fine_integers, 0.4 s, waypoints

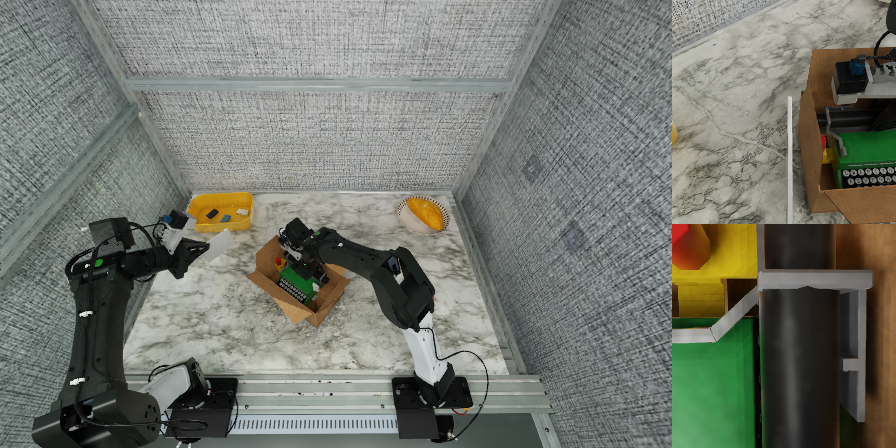R 343 38 79, 29 21 -93, 79 -60 11, 27. L 278 274 288, 65 -57 -50, -66 -75 0, 2. Camera -125 -52 873, 63 -1 -78, 0 -100 0
34261,3793,7879,-27079,-13742,-5591,2670,27797,27351,28821,22897,-8708,13262,158

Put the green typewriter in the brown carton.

32728,2965,10755,-27160,-13890,-5202,4010,27773,27326,28812,22885,-8701,13247,3
